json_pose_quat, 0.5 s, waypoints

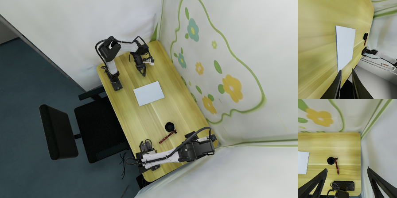R 274 -374 319, 47 2 -88, 0 -100 -2, 92. L 222 229 95, -3 -81 -58, -1 -58 81, 22. Camera 19 -282 1320, 12 25 -96, 90 -44 0
{"right": {"position": [0.274, -0.374, 0.319], "rotation": [0.010, -0.970, 0.004, -0.241], "gripper": 0.092}, "left": {"position": [0.222, 0.229, 0.095], "rotation": [0.457, 0.889, -0.010, -0.012], "gripper": 0.022}}

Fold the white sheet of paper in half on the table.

{"done": true}
